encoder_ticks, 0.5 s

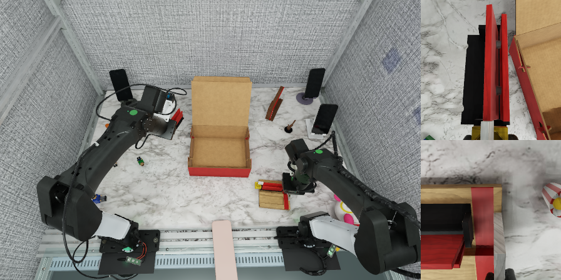R joints 12 65 37 -62 0 20, 149 -272 51, 0 0 -100, -13 -99 0, 6. L joints -23 82 75 -51 -1 -1, 338 169 201, 50 -18 -85, -35 -94 -1, 23. Camera -144 30 856, 55 -1 -84, -2 -100 0
2187,2786,2470,1342,2042,2270,6,1791,2986,2901,1471,2031,2034,23

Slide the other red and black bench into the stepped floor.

2187,2785,2469,1342,2042,2270,0,1655,2947,2863,1438,2096,2065,0
